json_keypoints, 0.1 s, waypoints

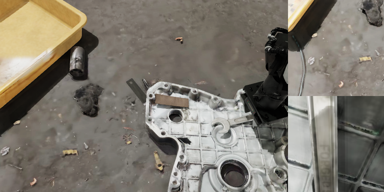R 401 -291 44, -4 1 -100, -95 -31 3, 42. L 274 271 312, 48 -1 -87, -2 -100 0, 94. Camera 98 -18 699, 48 2 -88, 3 -100 0
{"right": {"points": [405.3, -292.4, 164.1, 430.2, -281.6, 43.2, 371.7, -300.9, 45.1]}, "left": {"points": [216.2, 272.5, 416.8, 273.1, 214.0, 312.0, 275.4, 327.9, 311.6]}}

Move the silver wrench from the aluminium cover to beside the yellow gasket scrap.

{"right": {"points": [411.2, -293.7, 152.0, 438.6, -283.2, 31.8, 381.3, -303.0, 32.3]}}
